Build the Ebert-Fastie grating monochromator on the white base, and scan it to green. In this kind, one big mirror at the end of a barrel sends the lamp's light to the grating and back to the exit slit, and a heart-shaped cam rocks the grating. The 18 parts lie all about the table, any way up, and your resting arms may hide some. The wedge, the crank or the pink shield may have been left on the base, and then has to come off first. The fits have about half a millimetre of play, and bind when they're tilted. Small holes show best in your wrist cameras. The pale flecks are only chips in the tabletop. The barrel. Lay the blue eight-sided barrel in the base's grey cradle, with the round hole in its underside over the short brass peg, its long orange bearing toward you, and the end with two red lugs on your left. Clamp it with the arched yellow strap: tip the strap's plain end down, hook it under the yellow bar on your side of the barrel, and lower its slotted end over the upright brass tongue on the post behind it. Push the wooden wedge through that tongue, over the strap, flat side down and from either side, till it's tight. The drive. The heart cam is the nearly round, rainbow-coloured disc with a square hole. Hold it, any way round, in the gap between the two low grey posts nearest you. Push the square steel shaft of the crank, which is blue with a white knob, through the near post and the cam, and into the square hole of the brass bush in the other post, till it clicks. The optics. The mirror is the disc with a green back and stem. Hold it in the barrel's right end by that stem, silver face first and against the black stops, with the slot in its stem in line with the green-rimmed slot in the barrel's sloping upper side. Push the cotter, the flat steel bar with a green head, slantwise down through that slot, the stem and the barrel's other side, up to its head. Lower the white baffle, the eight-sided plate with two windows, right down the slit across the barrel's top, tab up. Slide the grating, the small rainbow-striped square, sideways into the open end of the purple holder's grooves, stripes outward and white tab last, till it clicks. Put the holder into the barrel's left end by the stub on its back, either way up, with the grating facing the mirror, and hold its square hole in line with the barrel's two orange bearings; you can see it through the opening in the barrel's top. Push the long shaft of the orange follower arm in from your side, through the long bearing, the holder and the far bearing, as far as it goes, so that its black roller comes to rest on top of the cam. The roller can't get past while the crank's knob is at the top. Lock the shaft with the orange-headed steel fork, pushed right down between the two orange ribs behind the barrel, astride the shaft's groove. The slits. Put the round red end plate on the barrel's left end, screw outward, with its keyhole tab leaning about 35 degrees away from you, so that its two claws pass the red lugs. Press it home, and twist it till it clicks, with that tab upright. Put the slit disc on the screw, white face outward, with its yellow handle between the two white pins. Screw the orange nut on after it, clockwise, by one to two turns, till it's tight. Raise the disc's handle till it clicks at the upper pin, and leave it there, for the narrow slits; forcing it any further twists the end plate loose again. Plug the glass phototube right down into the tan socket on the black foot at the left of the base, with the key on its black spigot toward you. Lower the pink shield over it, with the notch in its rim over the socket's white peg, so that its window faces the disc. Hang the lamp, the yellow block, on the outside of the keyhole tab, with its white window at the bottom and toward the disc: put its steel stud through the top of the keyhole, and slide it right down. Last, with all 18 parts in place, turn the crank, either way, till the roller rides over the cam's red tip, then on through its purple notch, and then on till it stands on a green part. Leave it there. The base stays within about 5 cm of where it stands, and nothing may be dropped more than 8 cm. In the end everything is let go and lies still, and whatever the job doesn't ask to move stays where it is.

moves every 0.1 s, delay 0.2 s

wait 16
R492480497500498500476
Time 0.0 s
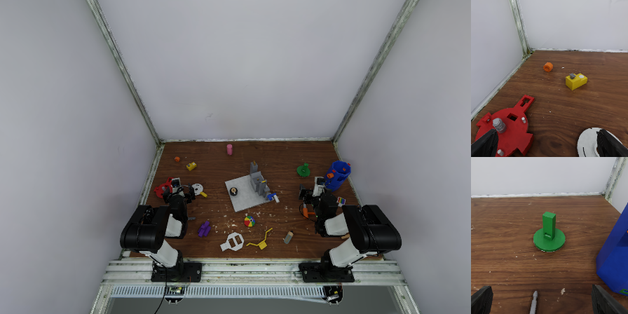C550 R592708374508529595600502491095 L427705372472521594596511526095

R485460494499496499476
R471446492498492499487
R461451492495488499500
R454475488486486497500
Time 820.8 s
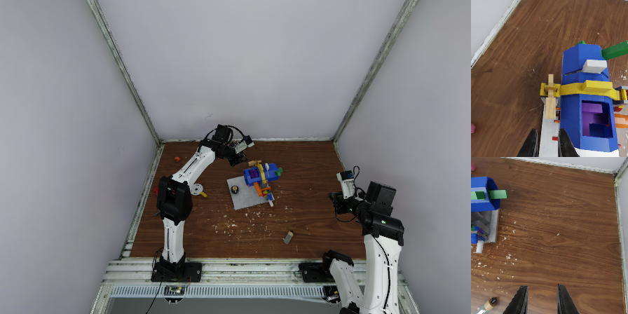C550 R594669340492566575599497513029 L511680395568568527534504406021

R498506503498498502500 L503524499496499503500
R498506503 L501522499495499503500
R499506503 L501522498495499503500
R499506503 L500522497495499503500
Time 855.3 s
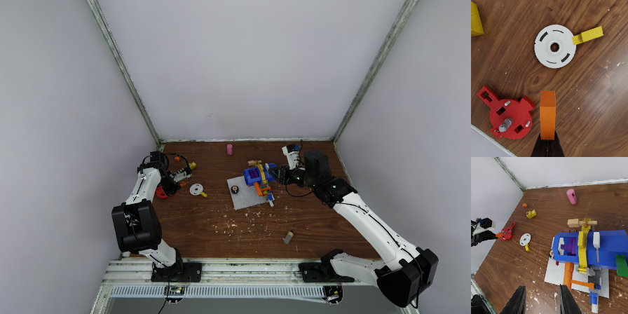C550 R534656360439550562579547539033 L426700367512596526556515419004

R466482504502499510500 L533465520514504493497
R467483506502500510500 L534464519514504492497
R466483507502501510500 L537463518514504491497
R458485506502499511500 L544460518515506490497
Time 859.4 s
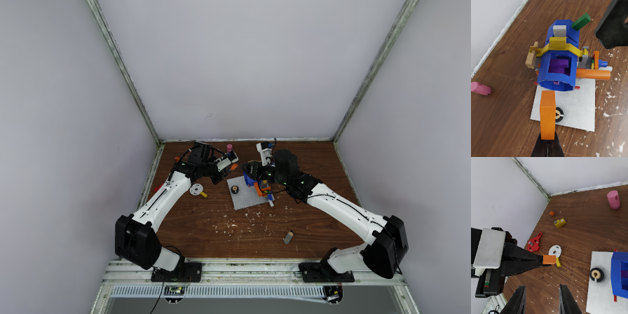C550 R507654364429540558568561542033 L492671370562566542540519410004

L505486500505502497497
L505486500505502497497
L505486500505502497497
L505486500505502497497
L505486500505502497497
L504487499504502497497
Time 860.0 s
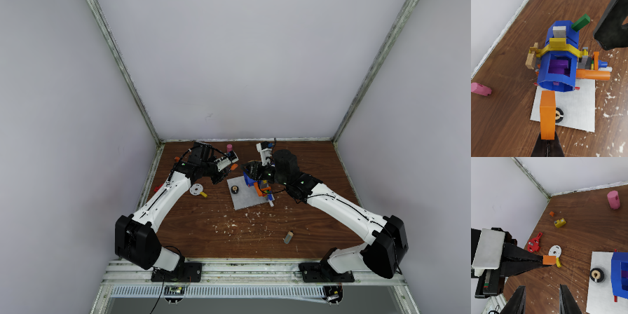C550 R507654364429540558568561542033 L492671370563566542540519410004

L503490499503502498497
L502495500
L501497501
L501498501
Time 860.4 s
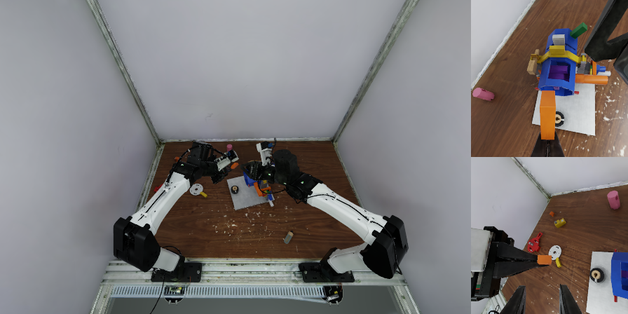C550 R507654364429540558568561542033 L493668370565563543539521410004

L501498501
L501498501
L501498501
L501498501
L501498501
L500498501
L500498501
L500498501
R496503503 L500498501
R491505506499500499500 L500498501
R487506509 L500498501
R487506509 L500498501
R492504506 L500498501
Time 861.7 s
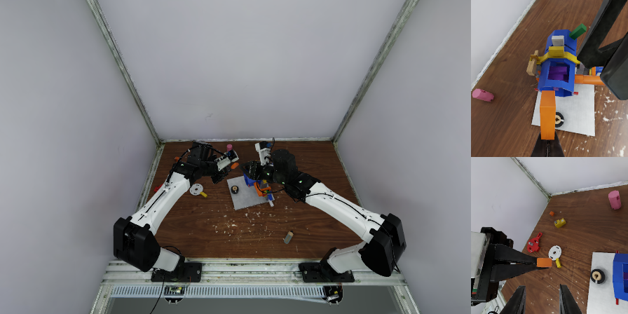C550 R505655365429540557568561542033 L493668370565563543539520410004

R495503505 L500498501
R495501506 L500498501
R493501507
R493503507
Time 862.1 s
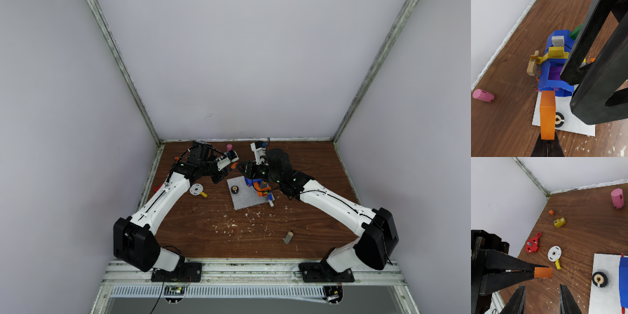C550 R502657367429541557568560542033 L493668370565562543539521410004

R494503505
R495503504
R495502505
R495502505
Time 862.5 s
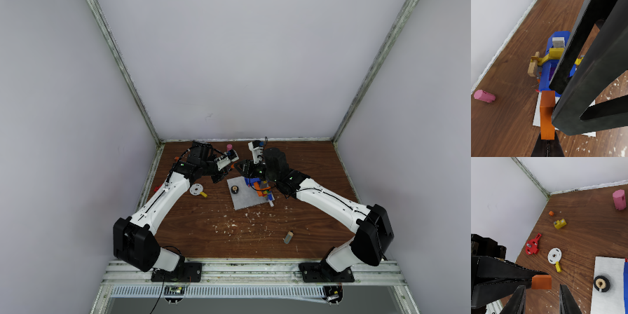C550 R500658369429541557568560542033 L493667370565562543539521410004

R497501504
R499501502
hold
hold
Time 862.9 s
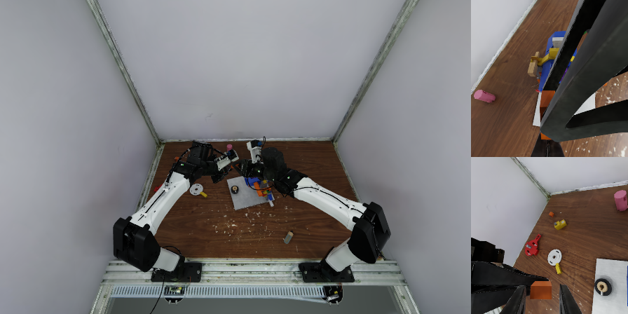C550 R498659370429541557568560542033 L493667370565562543539521410004

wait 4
R500500500498500500474
R500500500499500500474
R500501500499500500487
R501502500499500500491
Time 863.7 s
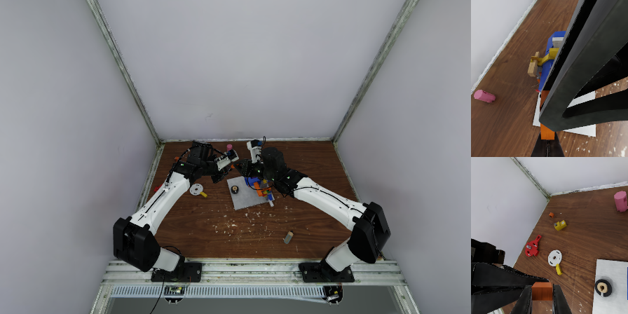C550 R498658370429541557568560542019 L493667370565562543539521410004

R500502500499500500491
R500502500499500500491
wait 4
R500502500
hold
hold
hold
L500501500500500500514
L500501500500500500509
L500501500500500500506
hold
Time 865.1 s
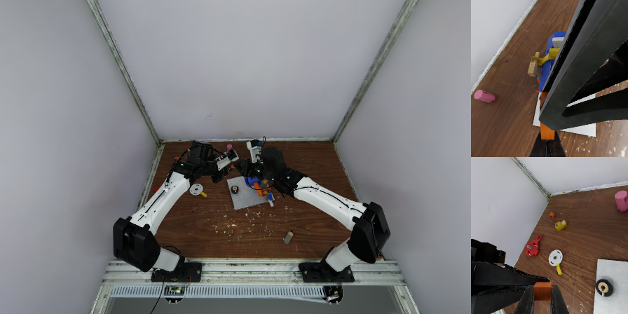C550 R498658370429541557568561541017 L493667370565562543539521410010

R502498499
R502498499
R502498499
R502498499
R502498499
R502498500
R502498500
R501498500
R501498499
R501498499
R501498500
R501498500
R501498500
R501498499
R501498500
R501498500
R501498500
R509494507501503494490 L494494496
R517489514503507488490 L487488492
R521491522504509482490 L482482487
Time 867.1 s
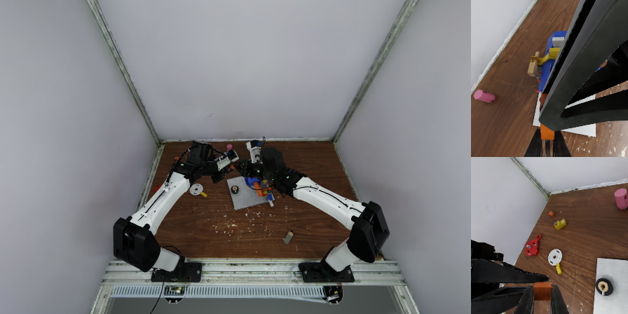C550 R498659370429542557568561541017 L493667370565562543539521410012

R522502528504510478490 L478476483
R524519532502511474490 L471480491497496503500
R527528534501512473490 L466486501493492506500
R521526523500509478490 L471492506494492506500
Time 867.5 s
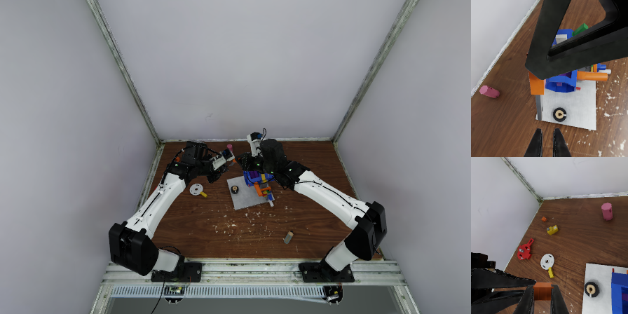C550 R501652375437546563577550540017 L488664369565562544540522411012

R519523518500507479490 L470507511491490508500
R519520518500506480490 L469521514488489510500
R518517519501506481490 L467523517488488511500
R519520519500506481490 L464522518489487511500
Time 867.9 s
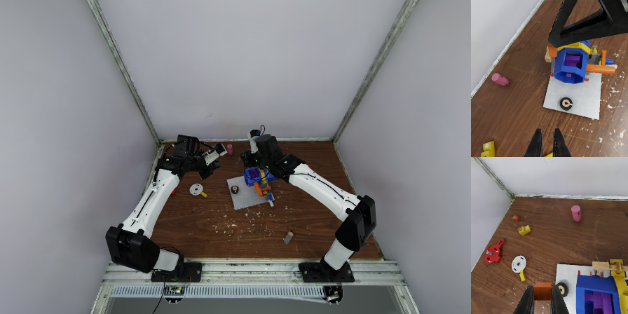C550 R506658382453557568588533533017 L480661372558566547547520414012

R520523518500506480490 L463521517489486511500
R519523517500506480490 L462520516490486510500
R519526515500505481490 L461523516489486510500
R519529514500505482490 L460525513488486510500
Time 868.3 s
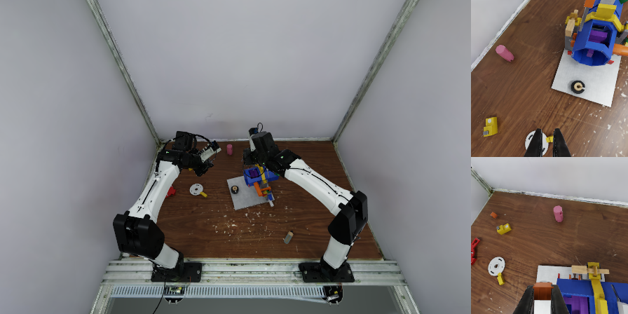C550 R510662388466562570594518529017 L470668378546576545556515418012

R518531514499504483490 L460525513488486510500
R514532511499503487490 L460526511488485509500
R510534507499502491490 L459527510488485508500
R508535504499502494490 L459527509488485508500
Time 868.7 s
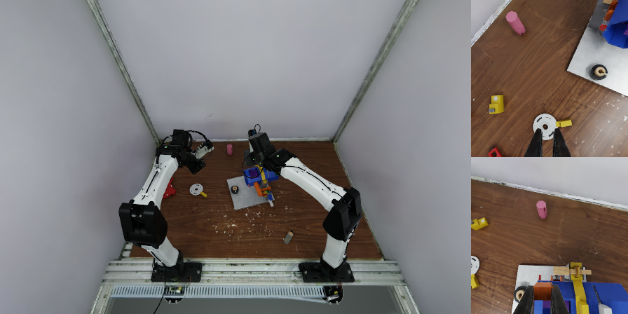C550 R514668391477566571596505526017 L459677384534584543564512424012

R505529503500502496490 L469519506490488506500
R504516504 L470520504491488505500
R502507505 L469522503490488504500
R502504504 L464527505489486504500
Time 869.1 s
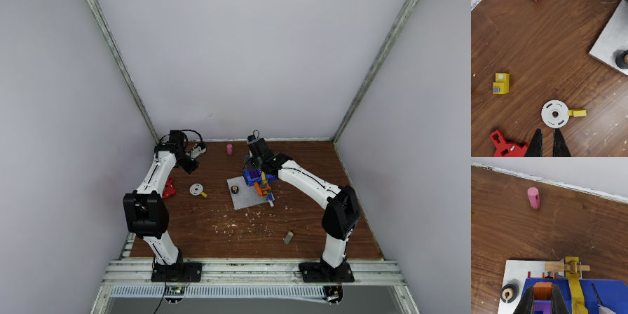C550 R516677391482569570597500526017 L449685387524590538572510431012

R503506503 L470523504490488503500
R504507502 L475526504491488500500
R504507502 L478528505493488497500
R504508502 L477532507494487494500
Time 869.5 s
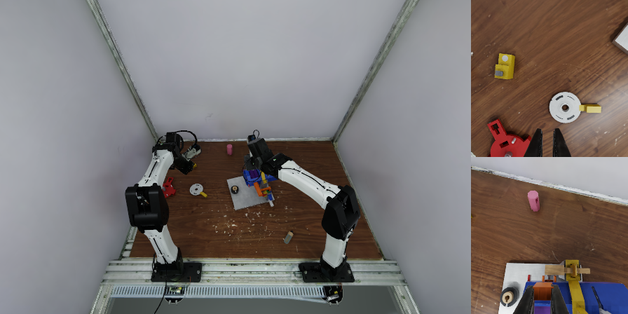C550 R515676392481568571597500525017 L441693389518593532579506439012

R504508502 L492533509498489487500
R504508502 L510530510502492481500
R504508502 L529517510507498477500
R504508502 L539505514511501475500
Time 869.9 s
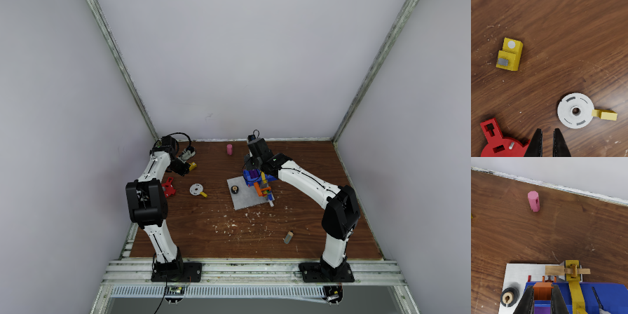C550 R515676392481568571597500525017 L435702391521593531585498448012

R503507501 L546494513513504475500
R503506501 L551484510515507475500
R502504501 L541480508513506482500
R501504501 L540474505514507483500
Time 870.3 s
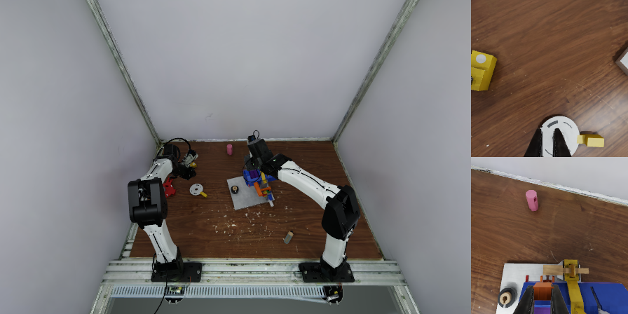C550 R516677392482568572597499525017 L444709392540584537583483447012

R501503501 L541471504515508483500
R501503501 L536476501512507485500
R501503501 L540478498511509485500
R501503501 L539479497511509485500
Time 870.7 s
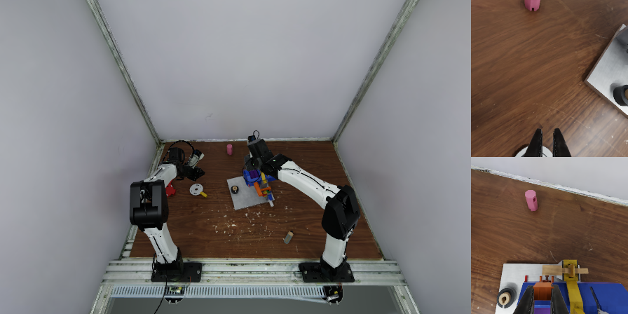C550 R516677392483567572597499524017 L456707393556572542576476440012

R501503501 L536480495510509486500
R501503501 L533484496509507488500
R501503501 L528487499508506491500
R501503500 L524489499507504493500
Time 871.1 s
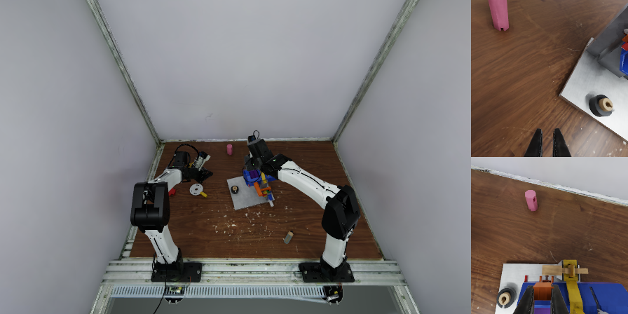C550 R516677392483567572597499524017 L467706391567561542567472432012

R501503501 L520490500506504494500
R501503500 L516492500505503494500
R500503500 L514493500504502495500
R500503500 L513495499503502496500
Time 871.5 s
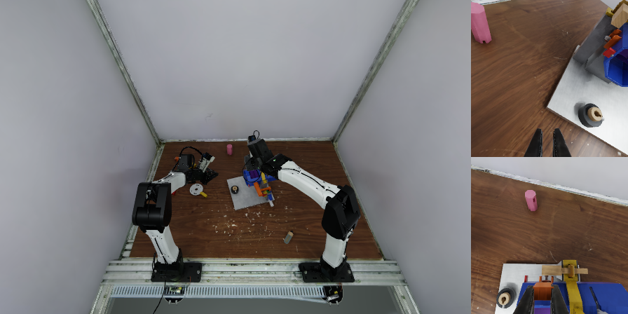C550 R516677392483567572597499524017 L473705390573554542563472427012

R500503500 L513497499502502496500
R500503500 L512497499502502496500
R500503500 L511499499501502497500
R500503500 L508500499500502498500
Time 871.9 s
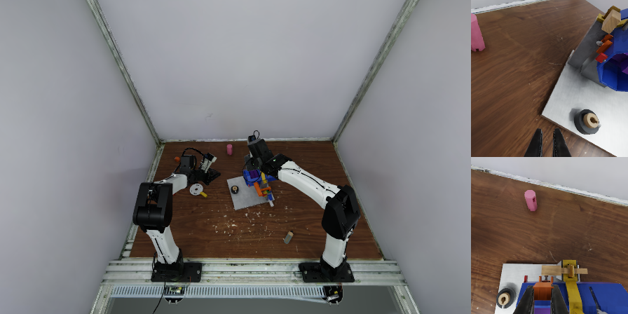C550 R516677392483567572597499524017 L477705390575551542561473425012

R500503500 L506500499
R500503500 L504501499
R500503500 L504501499
L504501499
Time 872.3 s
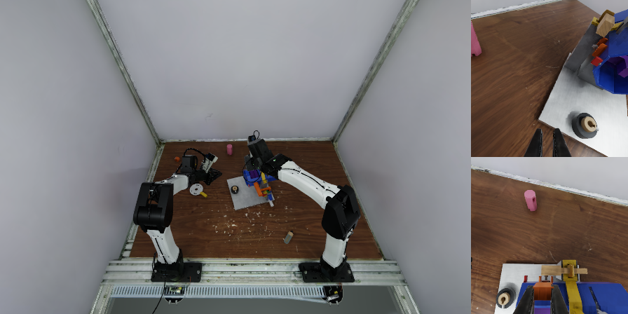C550 R516677392483568572597499524017 L478705390576549542559474424012

L503501499
L503501499
L502501500
L501502500
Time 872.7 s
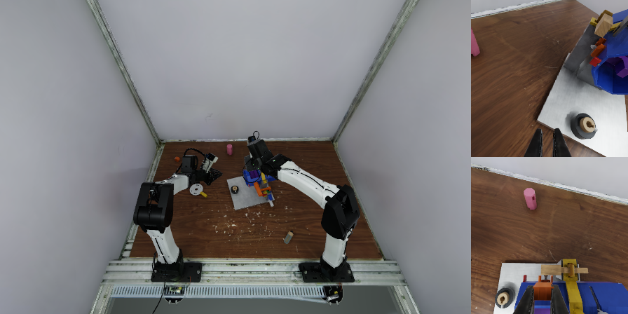C550 R516678392483568571597498524017 L479704390577549542559473424012

hold
hold
hold
hold
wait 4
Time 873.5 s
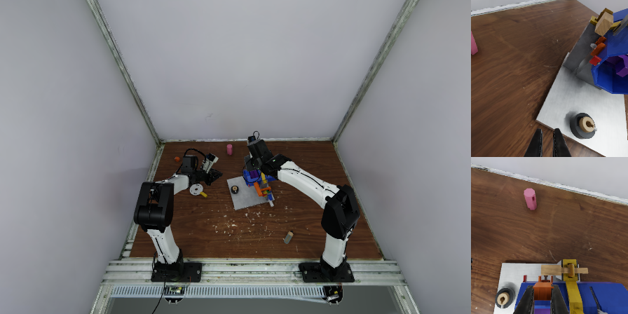C550 R516678392483568571597498524017 L479705389577549541559472424012

hold
R500502501
R500505502
R500507503
R500509504
R500507504
R500504502
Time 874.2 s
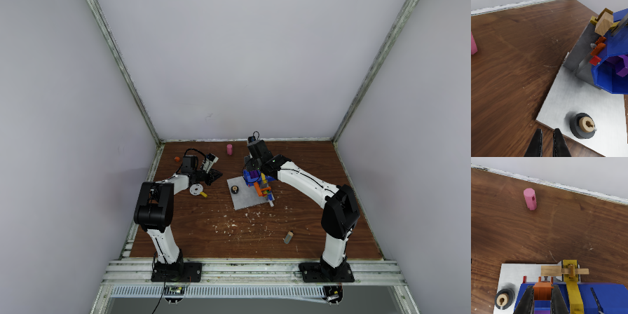C550 R516679393483568572597498524017 L479705389577549541559472424012

R500502501
hold
R500502500
R500504500
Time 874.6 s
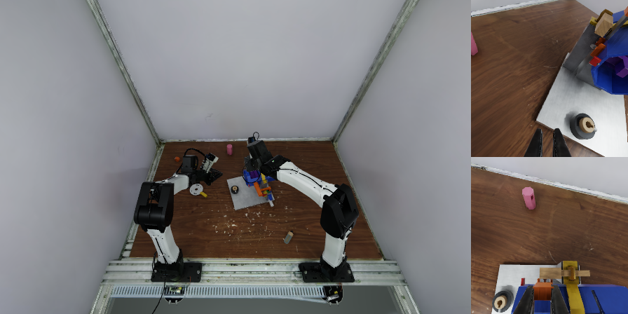C550 R516680393484568572597498524017 L479705390577549541559472424012

R500505500
R499505500
R499505500
R499505501
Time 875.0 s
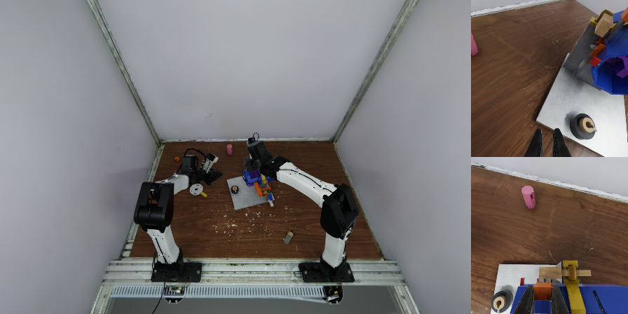C550 R516682393484568572597498524017 L479705390577549541559472424012

R499506500
R499505500
R499504500
R499503500
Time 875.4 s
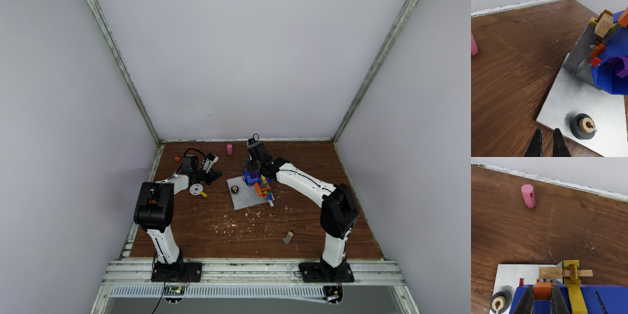C550 R516683393484568572597498524017 L479705390577549541559472424012

hold
hold
hold
hold
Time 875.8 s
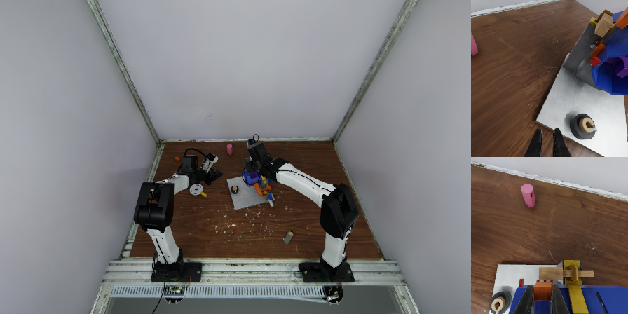C550 R516684393484568572597498524017 L479705390577549541559472424012

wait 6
R500502500
R500505500
R500504500
R500502500
hold
hold
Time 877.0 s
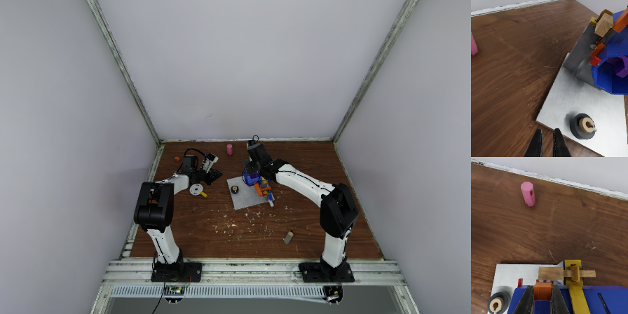C550 R516685393484568572597498524017 L479705390577549541559472424012

R500502500
R500503500
R500504500
R500505500
R500506500
R500506500
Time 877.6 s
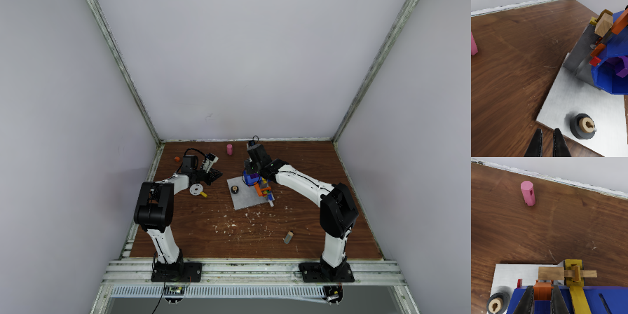C550 R516686393483568572597498524017 L479705390577549541559472424012

R500505500
R500503500
hold
hold
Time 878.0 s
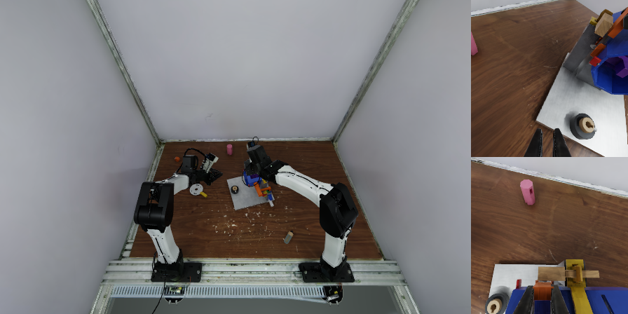C550 R516687393483568572597498524017 L479705390577549541559472424012

hold
R500503500500500499490
R500506500
R500505500
R500504500
R500502500
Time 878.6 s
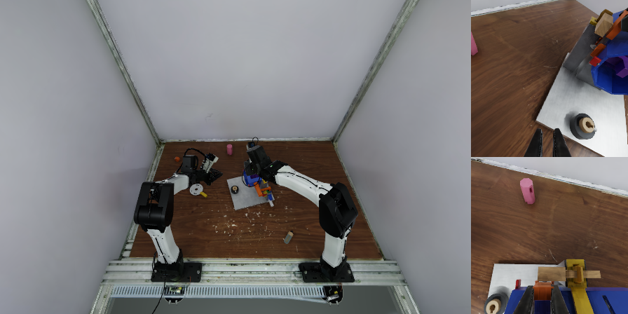C550 R516688393483568572597498524017 L479705390577549541559472424012

R500502500
R500502499
R500502499
R501502499
R501502500
R501502499
R501502499
R501502499
R501502499
R501502499
R500501499500500499514
R500500500500500500510
R500498500501500501507
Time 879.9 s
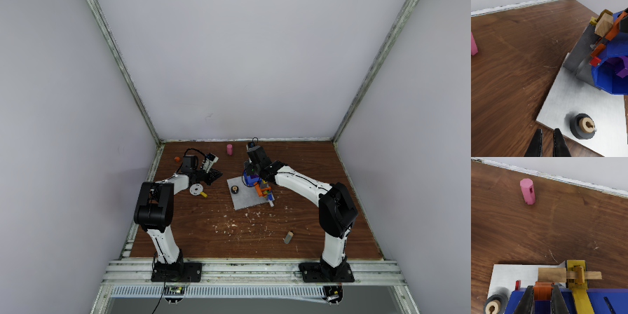C550 R516688394483567572597498524018 L479705390577549541559472424012

R500495501502499502500
R499495501
R499493501501500502500
R499492501
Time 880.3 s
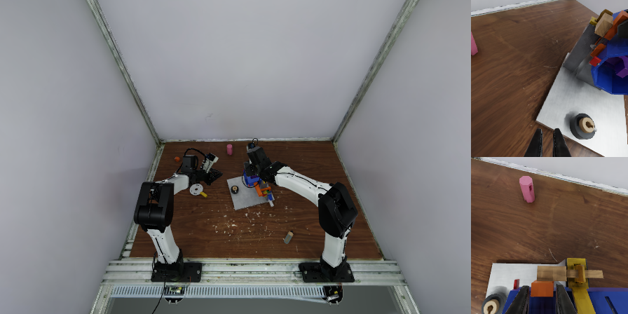C550 R516690393483568572597498525027 L479705390577549541559472424012

R500492501
R500493501
R500493501500500501500
R500493501
R500493501
R500493501
R500493501
R500493501
R499493501
R499494501
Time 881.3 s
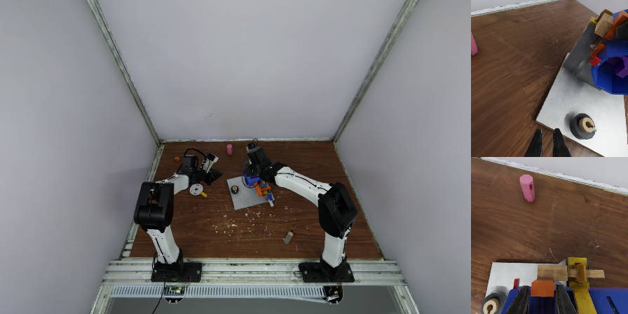C550 R516690393483568571597498525027 L479705390577549541559472424012

R499495501
R499496501
R499496501
R499496501
R499496501
R499497501
R499497500
hold
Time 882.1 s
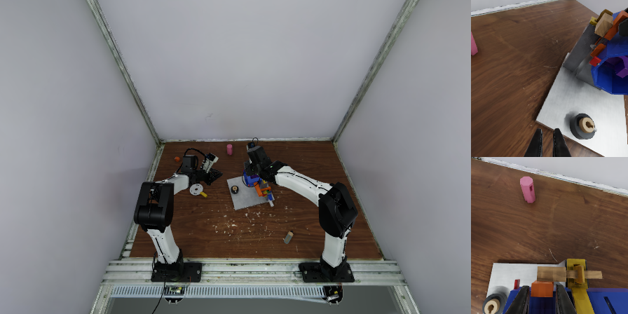C550 R516689394483568572597498525027 L479705390577549541559472424012

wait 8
R500490500 L489494509499497505526
R500481500 L478489517499494511526
R500480500 L476488518500494512515
R500478499 L466497516498492517500
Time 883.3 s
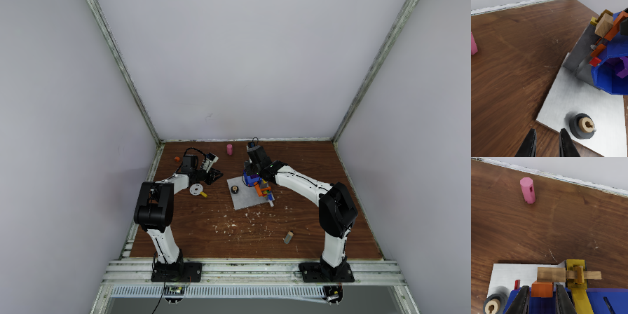C550 R516688394483568572597498525027 L479704391576550541559472424030

R502478497 L457509513495491521500
R503483496 L463511509495493519500
R514480497 L462513507494494520500
R526479496498501498500 L461516502493495520500
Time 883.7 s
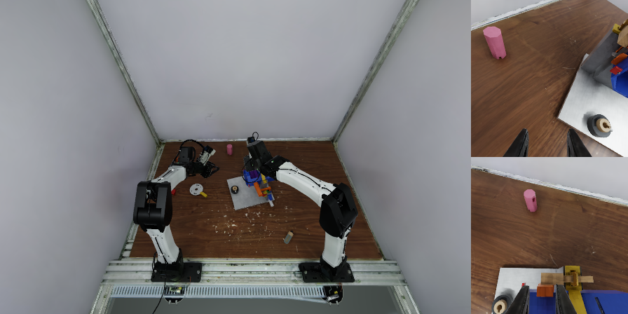C550 R515680395482566573597499525027 L471699397566559546567481428038

R531475497498501498500 L461515501493495520500
R537469496499500498500 L458513500493495520500
R539472493 L458513497492496520500
R542478490498498497500 L458512497492497521500
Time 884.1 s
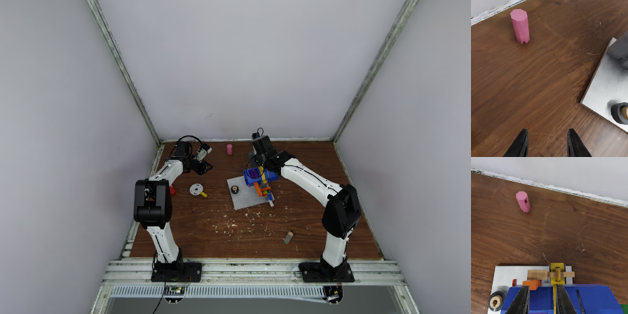C550 R522675395485568572598499522027 L462701400553571546572490432038

R529488491498498497500 L467511495493498516500
R529495488496497497500 L467511492492499516500
R532499486495497497500 L465510490491499516500
R539497484495497497500 L460509491491499518500
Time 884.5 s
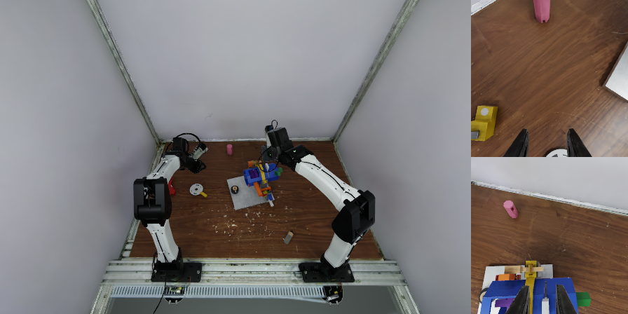C550 R534666396486567573598499520027 L453702401540580544575498434038

R531497486497498497500 L467507491493499515500
R530497484497498497500 L467508488491500515500
R530501481496497497500 L466507486490501516500
R536503478495497497500 L461506485489501517500
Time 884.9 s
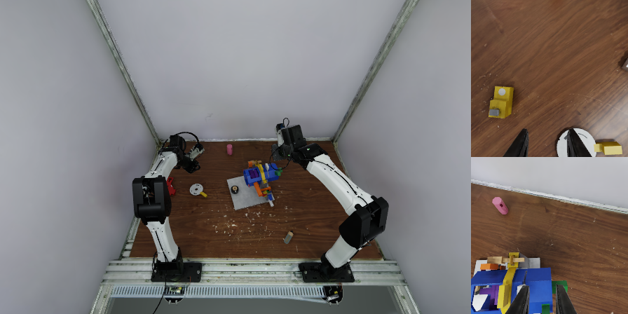C550 R546662393487568572598499518027 L445702400529587539575505434038

R529503482496497498500 L468506486491501514500
R528501480497497498500 L468506483489501514500
R527502477497496498500 L467506481488502515500
R533504473496496498500 L462504480486502516500
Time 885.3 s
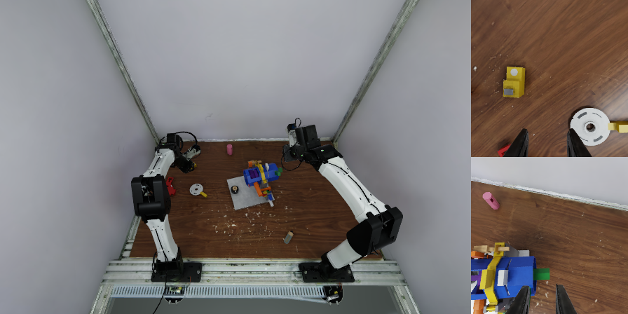C550 R556660389489569571598498517027 L437702399518592534573510433038

R525503479496497498500 L468504482489502513500
R524504477497497499500 L469503479488502513500
R524507474496497499500 L469503476486503513500
R529508468496496499500 L465502476485504515500
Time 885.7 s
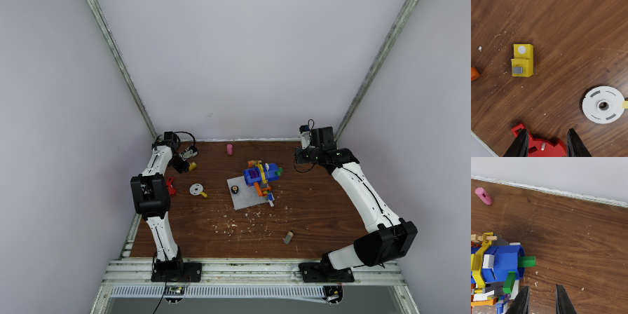C550 R566657384489570571599498517027 L429702396508596526571513431038

R522505476497497499500 L470502479488503512500
R518506473497496499500 L472502477487503511500
R518510470497496499500 L473501476486504510500
R523514464496496500500 L471500476485504511500
